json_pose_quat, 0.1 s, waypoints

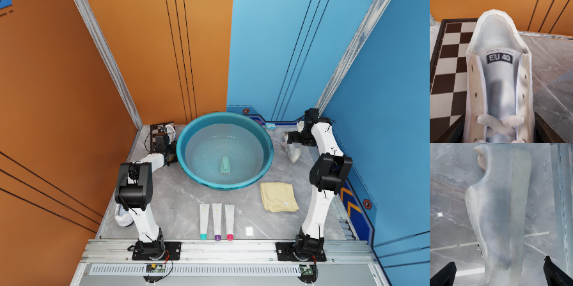R 506 -398 121, 32 -7 -95, -15 -99 2, 95. L 516 325 91, 80 8 -60, 12 -99 4, 67. Camera -124 57 882, 64 1 -77, 1 -100 0
{"right": {"position": [0.506, -0.398, 0.121], "rotation": [0.021, 0.984, -0.072, 0.164], "gripper": 0.095}, "left": {"position": [0.516, 0.325, 0.091], "rotation": [0.012, -0.891, -0.064, -0.449], "gripper": 0.067}}

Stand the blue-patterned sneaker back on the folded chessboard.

{"right": {"position": [0.499, -0.396, 0.117], "rotation": [0.020, 0.986, -0.068, 0.149]}, "left": {"position": [0.522, 0.354, 0.100], "rotation": [0.049, -0.871, -0.114, -0.475], "gripper": 0.026}}
